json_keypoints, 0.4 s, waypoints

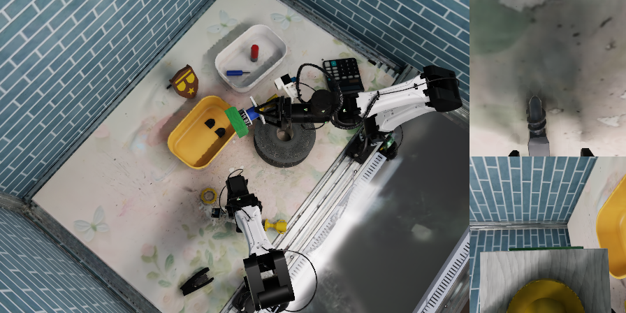R 296 -64 237, 80 58 -14, -8 -14 -99, 69. L 137 164 21, -15 -11 -98, 50 -86 2, 39. Camera 72 344 1417, 17 -21 -96, -79 -62 0
{"right": {"points": [199.9, -132.8, 254.7, 299.9, -57.3, 281.5, 293.1, -70.0, 193.3]}, "left": {"points": [155.9, 177.2, 139.0, 152.5, 138.0, 21.9, 122.5, 189.2, 20.6]}}

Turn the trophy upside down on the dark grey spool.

{"right": {"points": [200.0, -132.7, 254.3, 298.4, -60.2, 260.8, 294.7, -66.9, 213.4]}, "left": {"points": [151.5, 180.8, 132.5, 139.0, 154.5, 15.0, 122.7, 181.7, 14.9]}}
